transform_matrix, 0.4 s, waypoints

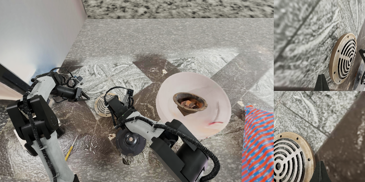R 395 62 27, 65 9 -75, -22 -93 -31, 0. L 444 274 24, 8 -68 -73, -16 -73 66, 0. Camera 96 -11 698, 51 -1 -86, -1 -100 0
right matrix: 0.726 -0.222 0.651 0.395 -0.366 -0.926 0.093 0.062 0.582 -0.305 -0.754 0.027; gripper: 0.000
left matrix: 0.984 -0.159 0.077 0.444 -0.065 -0.731 -0.679 0.274 0.164 0.663 -0.730 0.024; gripper: 0.000

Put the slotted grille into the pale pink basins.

right matrix: 0.707 -0.232 0.669 0.395 -0.374 -0.924 0.075 0.063 0.601 -0.303 -0.740 0.012
left matrix: 0.980 -0.175 0.095 0.447 -0.063 -0.726 -0.685 0.276 0.188 0.665 -0.723 0.012
